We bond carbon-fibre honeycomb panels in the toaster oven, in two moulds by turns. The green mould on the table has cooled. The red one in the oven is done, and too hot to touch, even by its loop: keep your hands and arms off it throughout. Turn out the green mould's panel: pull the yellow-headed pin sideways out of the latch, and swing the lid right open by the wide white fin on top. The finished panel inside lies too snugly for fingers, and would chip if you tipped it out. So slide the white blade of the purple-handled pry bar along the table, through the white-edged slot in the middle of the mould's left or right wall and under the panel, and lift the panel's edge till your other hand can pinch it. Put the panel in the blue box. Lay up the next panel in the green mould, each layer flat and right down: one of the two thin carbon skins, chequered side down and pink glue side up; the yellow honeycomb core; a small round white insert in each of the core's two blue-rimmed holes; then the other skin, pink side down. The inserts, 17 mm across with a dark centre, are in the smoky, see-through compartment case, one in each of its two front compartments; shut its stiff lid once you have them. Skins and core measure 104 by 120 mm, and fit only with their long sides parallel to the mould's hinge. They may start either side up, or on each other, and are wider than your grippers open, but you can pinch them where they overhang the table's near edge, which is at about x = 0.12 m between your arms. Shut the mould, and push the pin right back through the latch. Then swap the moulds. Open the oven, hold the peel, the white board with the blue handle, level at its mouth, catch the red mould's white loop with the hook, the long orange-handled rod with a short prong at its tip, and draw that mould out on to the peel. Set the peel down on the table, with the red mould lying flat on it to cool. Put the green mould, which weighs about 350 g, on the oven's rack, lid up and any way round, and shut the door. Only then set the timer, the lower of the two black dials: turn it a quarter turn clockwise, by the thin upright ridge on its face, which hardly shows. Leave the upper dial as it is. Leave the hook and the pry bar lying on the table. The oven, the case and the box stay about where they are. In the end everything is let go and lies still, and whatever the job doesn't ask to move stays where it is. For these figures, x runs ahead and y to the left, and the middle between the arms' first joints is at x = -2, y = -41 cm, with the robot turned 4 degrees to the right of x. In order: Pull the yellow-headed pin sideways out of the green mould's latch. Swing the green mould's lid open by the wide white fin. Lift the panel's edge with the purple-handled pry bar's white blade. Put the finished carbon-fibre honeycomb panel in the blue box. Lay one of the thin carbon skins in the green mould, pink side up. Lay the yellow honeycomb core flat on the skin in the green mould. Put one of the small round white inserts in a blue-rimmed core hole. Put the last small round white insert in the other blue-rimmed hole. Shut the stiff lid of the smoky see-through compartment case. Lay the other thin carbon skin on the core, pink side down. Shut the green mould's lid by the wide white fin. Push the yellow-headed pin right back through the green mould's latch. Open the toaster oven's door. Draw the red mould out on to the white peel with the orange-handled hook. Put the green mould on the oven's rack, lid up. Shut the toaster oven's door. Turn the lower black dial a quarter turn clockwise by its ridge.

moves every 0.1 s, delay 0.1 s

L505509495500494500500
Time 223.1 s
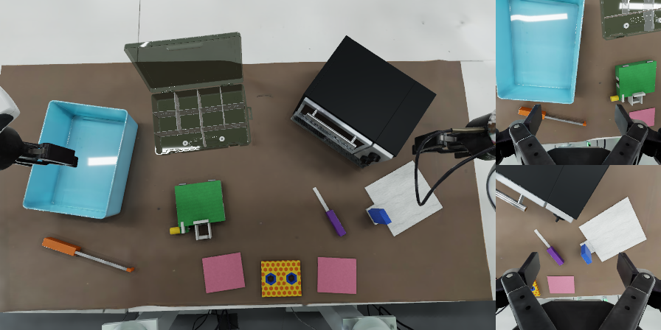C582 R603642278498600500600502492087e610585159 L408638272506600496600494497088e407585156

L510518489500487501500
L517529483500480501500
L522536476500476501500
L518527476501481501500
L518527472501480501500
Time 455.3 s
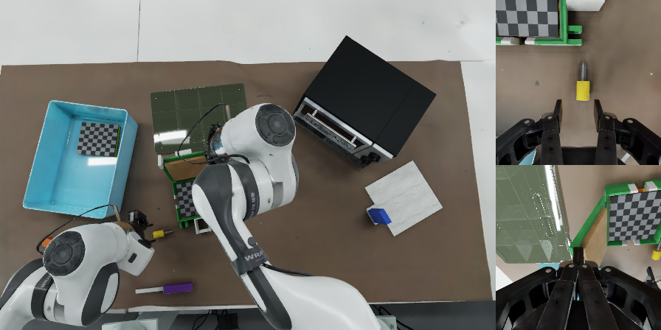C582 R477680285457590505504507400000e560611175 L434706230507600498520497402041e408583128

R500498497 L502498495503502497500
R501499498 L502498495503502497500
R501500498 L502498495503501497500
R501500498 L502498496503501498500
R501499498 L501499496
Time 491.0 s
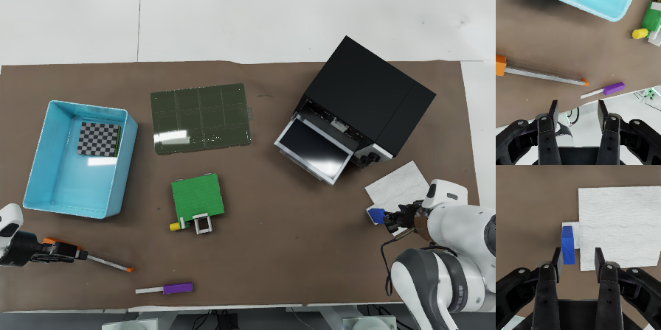C582 R607691246506600508589491545040e599583128 L394687216550582471587456524050e403583135

R495516485492497505500 L446514492480479502500
R495516484492497505500 L446516493479479502500
R495516484492497505500 L447517493479478502500
R497514487493497504500 L448519494479478502500
R499511492495498503500 L449520495479478502500
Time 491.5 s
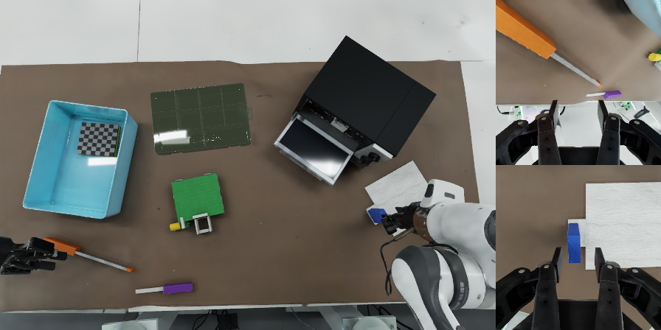C582 R606693243503600504588496547040e600583130 L379691213558576471575465556050e398584144

R500507496497499501500 L450521496479478501500
R500503498 L451523500479478501500
L452524504480477500500
R500497501 L455525514481477499500
R500496501 L460524520483479499500
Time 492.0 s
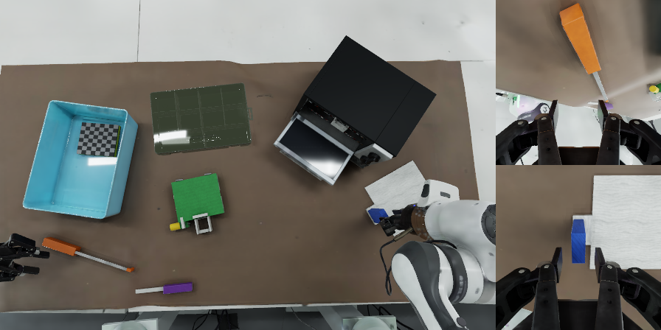C582 R606696242501600500588500548040e601583132 L364698211564572472556482581050e391587157

R500497500 L465522523485483499500
R500497500 L470519523488487498500
L476516521490490498500
L479513517492492498500
L482511514493493498500
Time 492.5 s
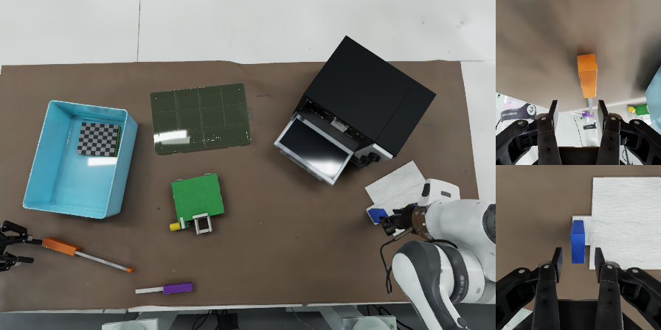C582 R605696242500600500588500548040e601583132 L355704218569568475539493592050e384594169

L484509511494494498500
L485508509495494498500
L486508508495495498500
L486509507495495498500
L486509507495495498500
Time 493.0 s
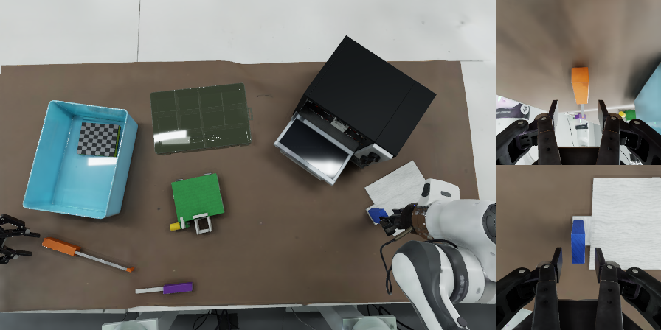C582 R605695242501600500588500548040e601583132 L352705222570567476534498594050e382597174

L488509505496496498500
L490508503497497498500
L491507501497497498500
R501501499 L492506500498498498500
R501501499 L493505499498498498500
